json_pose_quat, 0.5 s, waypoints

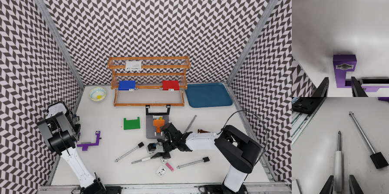R 178 48 31, -18 76 -63, 97 25 2, 26. L 284 507 22, -27 -1 -96, 6 -100 0, 38. Camera -104 64 875, 64 1 -77, -1 -100 -2
{"right": {"position": [0.178, 0.048, 0.031], "rotation": [0.334, -0.548, -0.717, -0.273], "gripper": 0.026}, "left": {"position": [0.284, 0.507, 0.022], "rotation": [0.002, 0.990, 0.028, -0.138], "gripper": 0.038}}

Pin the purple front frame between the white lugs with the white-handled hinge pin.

{"right": {"position": [0.173, 0.042, 0.014], "rotation": [0.335, -0.557, -0.717, -0.253]}, "left": {"position": [0.283, 0.505, 0.016], "rotation": [0.007, 0.990, 0.023, -0.136]}}
